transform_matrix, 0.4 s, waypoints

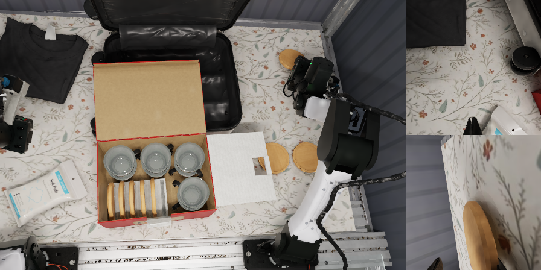R 569 -433 38, 87 -15 -47, -46 9 -88, 45. L 292 306 182, 54 -15 -83, -26 -97 1, 0. Camera 1 7 886, 35 -13 -93, -4 -99 12
right matrix: -0.178 -0.463 0.868 0.569 -0.984 0.089 -0.154 -0.433 -0.006 -0.882 -0.471 0.038; gripper: 0.045
left matrix: 0.800 -0.261 0.540 0.292 -0.213 -0.965 -0.151 0.306 0.560 0.006 -0.828 0.182; gripper: 0.000

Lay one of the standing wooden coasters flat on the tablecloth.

right matrix: -0.181 -0.450 0.874 0.539 -0.983 0.088 -0.159 -0.427 -0.005 -0.889 -0.459 0.054
left matrix: 0.800 -0.261 0.541 0.292 -0.213 -0.965 -0.151 0.306 0.561 0.005 -0.827 0.182
